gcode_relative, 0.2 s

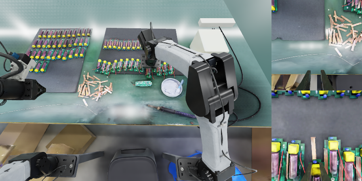R 505 -109 26, 40 -3 -91, -5 -100 1, 14. L 265 330 175, 41 0 -91, 0 -100 0, 19. Camera 81 -45 566, 43 2 -90, 2 -100 -1

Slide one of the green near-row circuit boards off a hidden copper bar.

T1 G91 G1 X-1.0 Y0.3 Z-2.1 A-0.2 B0.7 C0.1 S10.2
T2 G91 G1 X0.0 Y0.0 Z0.0 A0.0 B0.0 C0.0 S20.0
